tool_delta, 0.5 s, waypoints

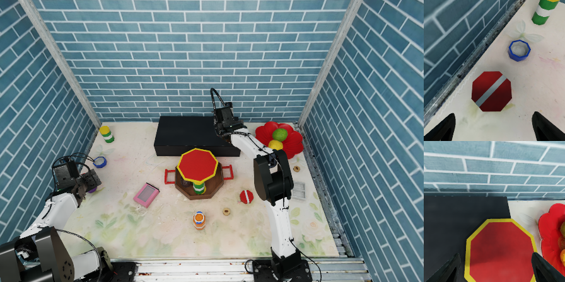R 99 735 705, 18 61 77, 98 -17 -10, 78. L -512 769 418, -40 71 58, 82 -1 57, 83. Camera 890, 1 77 64, 100 -1 0

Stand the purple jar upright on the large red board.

R468515444487488518470 L515502535500500500501
